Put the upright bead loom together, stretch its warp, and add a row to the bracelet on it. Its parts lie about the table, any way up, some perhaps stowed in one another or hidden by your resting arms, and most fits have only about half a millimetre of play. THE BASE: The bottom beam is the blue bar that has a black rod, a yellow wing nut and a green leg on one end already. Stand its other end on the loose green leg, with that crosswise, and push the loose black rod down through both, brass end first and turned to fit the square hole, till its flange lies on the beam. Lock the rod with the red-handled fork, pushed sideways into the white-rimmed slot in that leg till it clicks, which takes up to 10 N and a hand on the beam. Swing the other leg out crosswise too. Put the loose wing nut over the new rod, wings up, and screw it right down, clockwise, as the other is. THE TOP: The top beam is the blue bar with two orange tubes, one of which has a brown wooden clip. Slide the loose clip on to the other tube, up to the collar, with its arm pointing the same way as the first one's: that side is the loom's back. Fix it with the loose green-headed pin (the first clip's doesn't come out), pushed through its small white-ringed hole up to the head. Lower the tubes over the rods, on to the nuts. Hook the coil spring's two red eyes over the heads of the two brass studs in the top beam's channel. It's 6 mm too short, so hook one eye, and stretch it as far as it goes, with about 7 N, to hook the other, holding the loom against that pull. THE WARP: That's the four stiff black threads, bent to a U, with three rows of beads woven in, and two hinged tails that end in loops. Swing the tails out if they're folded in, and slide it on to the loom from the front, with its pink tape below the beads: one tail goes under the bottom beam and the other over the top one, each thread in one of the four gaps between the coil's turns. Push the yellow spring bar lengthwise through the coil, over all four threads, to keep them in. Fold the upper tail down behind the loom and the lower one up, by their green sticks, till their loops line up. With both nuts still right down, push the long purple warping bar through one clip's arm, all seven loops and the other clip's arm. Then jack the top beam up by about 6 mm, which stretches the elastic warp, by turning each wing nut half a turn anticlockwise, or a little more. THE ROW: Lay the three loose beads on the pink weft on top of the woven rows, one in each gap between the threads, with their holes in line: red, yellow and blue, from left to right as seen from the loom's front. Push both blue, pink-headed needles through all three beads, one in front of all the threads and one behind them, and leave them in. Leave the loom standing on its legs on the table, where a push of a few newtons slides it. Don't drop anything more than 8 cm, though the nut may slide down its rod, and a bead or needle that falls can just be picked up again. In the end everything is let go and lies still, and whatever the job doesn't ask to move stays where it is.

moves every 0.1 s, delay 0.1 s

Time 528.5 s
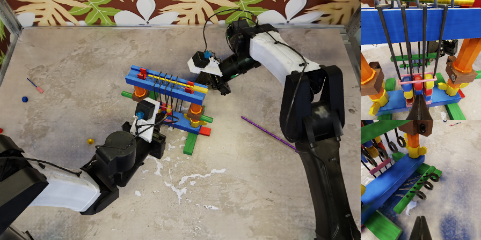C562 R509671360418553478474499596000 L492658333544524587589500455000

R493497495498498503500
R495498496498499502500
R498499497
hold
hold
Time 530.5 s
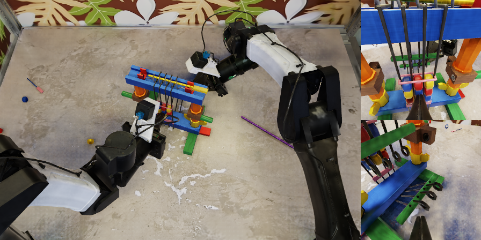C562 R507671359417549475472500596000 L492658333544524587589500455000

R495487488
R492472492505499501500
R490460495507499503500
R489459494507500503500
R492466491501501504500
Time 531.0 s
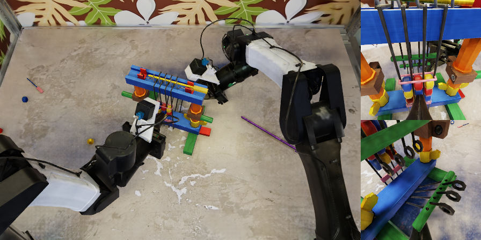C562 R507672353417549473472506596000 L492658333544524587589500455000

R493471491497502505500
R492473492494502507500
R493473491493503508500
R493472493495502508500
R493471495496502508500
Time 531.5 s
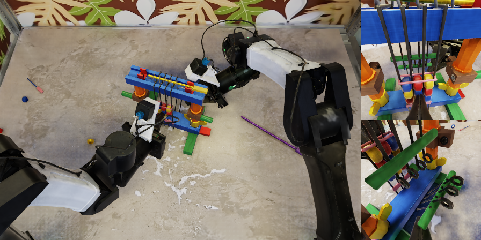C562 R507670349415544470475516595000 L492658333544524587589500455000

R493470497497502508500
R493472495497502507500
R493472495498501506500
R493472498501501506500
R493473500503500505500
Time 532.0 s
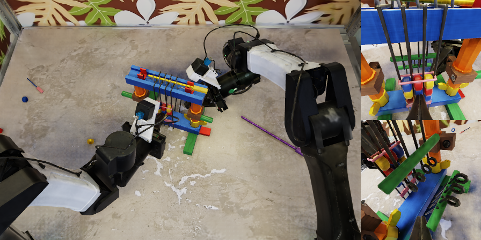C562 R506669346413538469477524594000 L492658333544524587589500455000

R494475500504500505500
R494476501505499504500
R494476501505499504500
R494476501505499504500
R495478502505499503500
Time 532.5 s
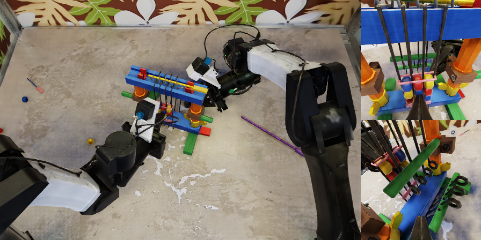C562 R506667346412537469477525594000 L492658333544524587589500455000

R496484502504500503500
R498493502
hold
R500504501
R501504500
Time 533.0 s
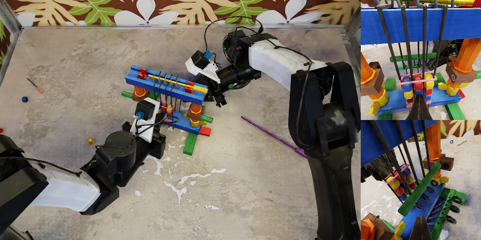C562 R504661346411535470476519595000 L492658333544524587589500455000

R501504500
R501504499
R501504499
R501504499
R501503499
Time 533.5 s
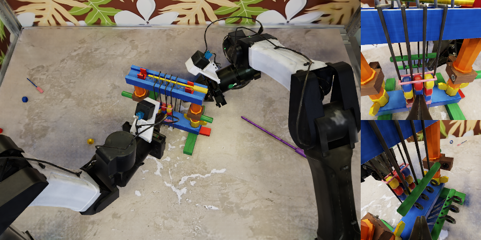C562 R504662346411535470476519595000 L492658333544524587589500455000

R501502500
R501502500
R501502500
R501502500
hold
R500502500
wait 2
R505499502
R509497503
R513495505
R514494507
R516496507
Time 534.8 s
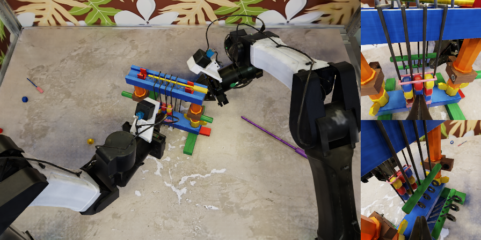C562 R506660346411535470476519595000 L492658333544524587589500455000

R516500504
R519503512505499500500
R524504522511499500500
R520508525515498498500
R515514522515497496500
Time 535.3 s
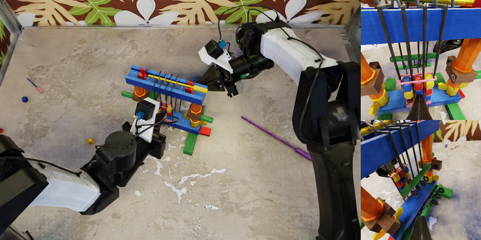C562 R512656353410535474476511596000 L492658333544524587589500455000

R500522510511496493500
R488526503508495491500
R484526499505496491500
R483525498504497492500
R487524498502498493500
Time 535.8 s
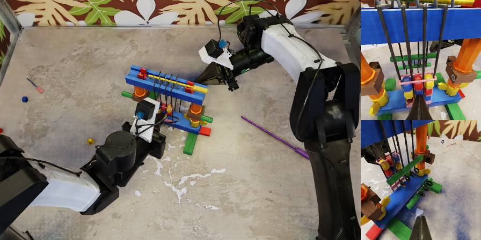C562 R512659357412542476473499596000 L492658333544524587589500455000

R491521499501499494500
R492516500501500495500
R492516499501500495500
R491515498500500495500
R491511499502500495500
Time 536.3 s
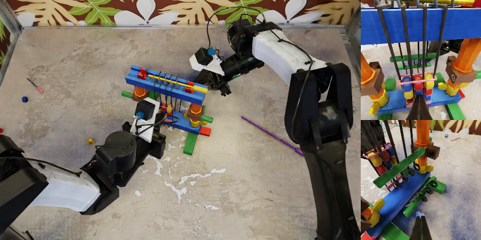C562 R508664356414545475472500596000 L492658333544524587589500455000

R492508500502500496500
R496506501502500496500
R498502503503500497500
R499501502502500497500
R499501502502500498500
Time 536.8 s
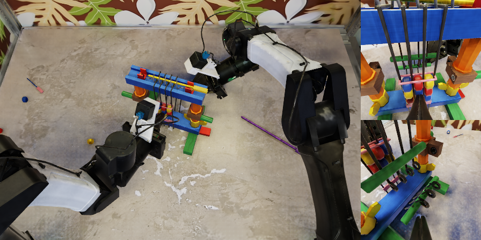C562 R506667355415547475472501596000 L492658333544524587589500455000

R499500502502500498500
R499500502
R499499501
R499498501
R499497501
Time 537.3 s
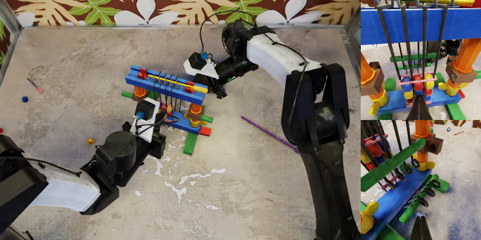C562 R506668355416549475472501596000 L492658333544524587589500455000

R499497501
R500497501
R500497501
R500497501
R500497501
R500497501
R500498501
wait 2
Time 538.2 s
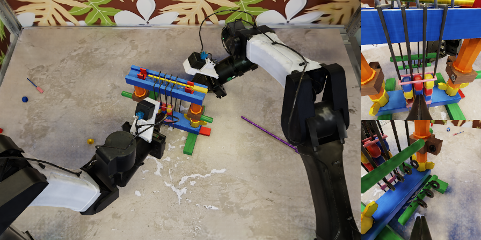C562 R506667355416549476472500596000 L492658333544524587589500455000

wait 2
R499499496
R498497493
R498496491497500501500
R497494489495500502500
R497494489493501503500
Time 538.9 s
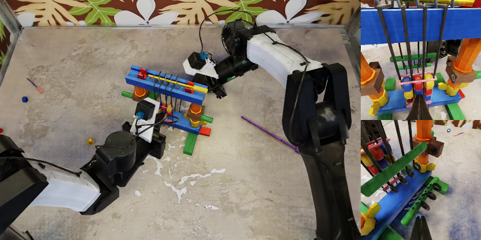C562 R505666355416549476472500596000 L492658333544524587589500455000

R497494487490502504500
R497492486488502505500
R497491487488502506500
R497491489490502505500
R498493490492501504500
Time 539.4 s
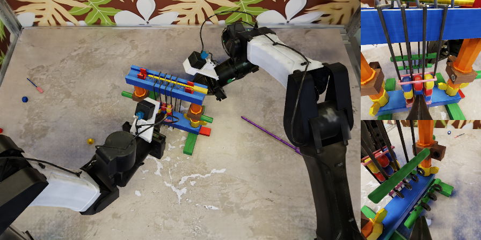C562 R505665352415546473474507596000 L492658333544524587589500455000

R498493492494501503500
R498494493496500503500
R499495493496500503500
R499495494496500503500
R499496495497500502500
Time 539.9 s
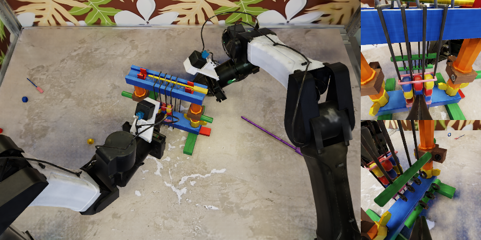C562 R505664351414544473474510596000 L492658333544524587589500455000

R499497496
R499499498
R500500499
hold
hold
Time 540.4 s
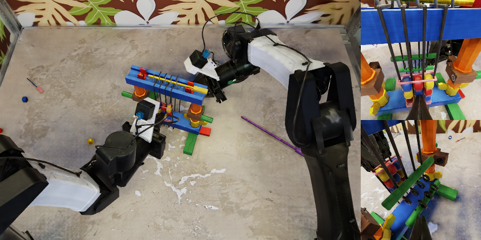C562 R505663350413541472474512596000 L492658333544524587589500455000

hold
R500501497498500501500
R500500494496501501500
R499499492494501502500
R499496493494501502500
R498495494495501503500
R498495493495501503500
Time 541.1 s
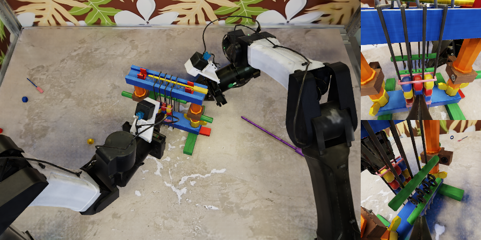C562 R505664347413538470475518595000 L492658333544524587589500455000

R498496495497501502500
R498497499
R498497499
R498497499
R498497499
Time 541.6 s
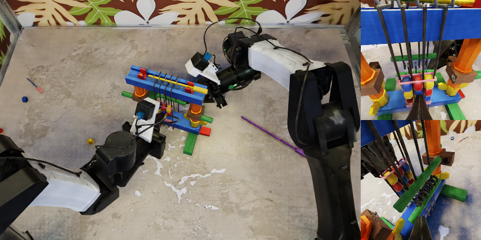C562 R505663346412537470476521595000 L492658333544524587589500455000

R498497499
R498497499
R498497499
R499497499
R499497499
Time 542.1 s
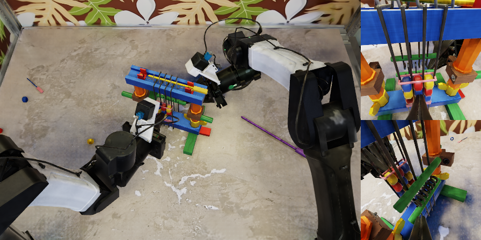C562 R505663346412536470476520595000 L492658333544524587589500455000

R499498499
R499499499
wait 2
R503498504
R507497509
R513495511
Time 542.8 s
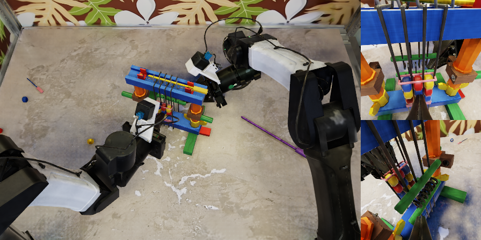C562 R504661346411535470476520595000 L492658333544524587589500455000

R518502511
R524514510497501497500
R528521510496502496500
R538520510497504491532
R546515509498506487532
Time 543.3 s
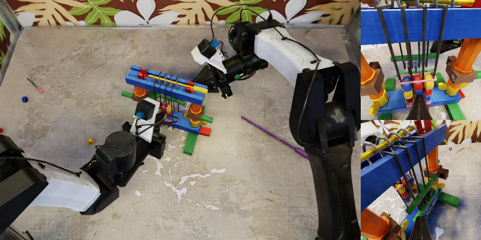C562 R508654348411533470474518595006 L492658333544524587589500455000

R547512508499507485520
R551508505500507482500
R553502503501507480500
R553501502501507479500
R556503500500508478500
